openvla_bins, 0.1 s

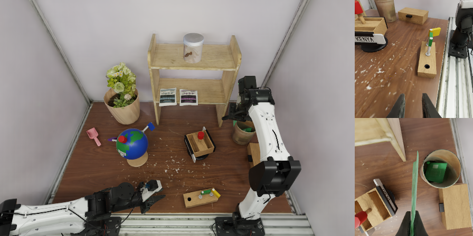R 275 -4 817, 8 25 96, 98 17 -13, 2. L -67 313 732, 85 4 53, 34 73 -60, 25. Camera 883, 0 -64 -77

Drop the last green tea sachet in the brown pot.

137 128 131 127 131 134 0 128 128 128 128 128 128 70
